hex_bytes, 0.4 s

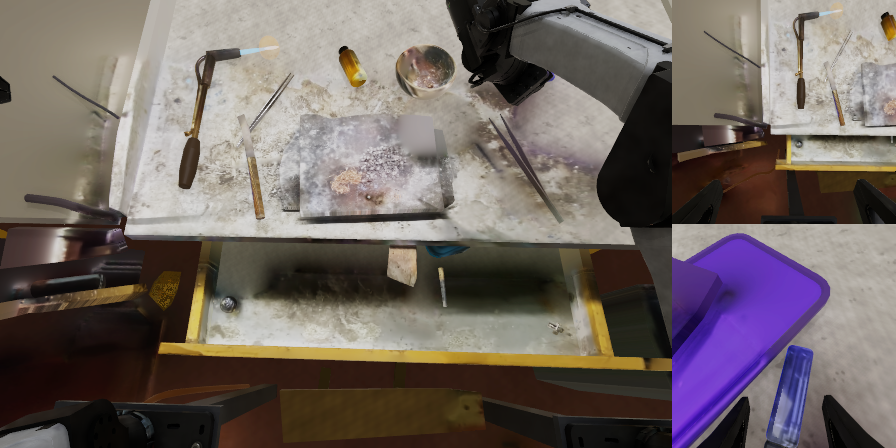R 321 495 467, 68 63 37, 44 5 -89, 55. L -295 199 182, 1 89 46, 100 -1 -1, 95. Camera 514, -2 93 36, 100 2 0

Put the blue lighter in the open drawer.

7FF8007F7809802803DEA800800800800800800000
